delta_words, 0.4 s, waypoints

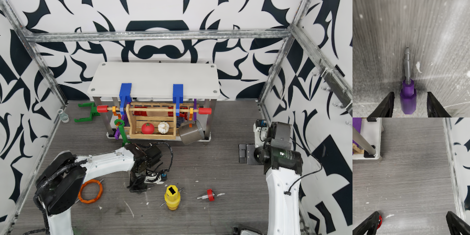R 276 664 380, 4 82 57, 100 -2 -5, 93. L -164 869 338, -12 99 0, 15 2 -99, 45. Camera 889, 0 77 63, 100 1 0

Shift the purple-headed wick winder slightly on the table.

R right 1 near 1 tipleft 1 open 1 L left 2 down 1 near 1 tipnear 1 tipleft 1 open 1
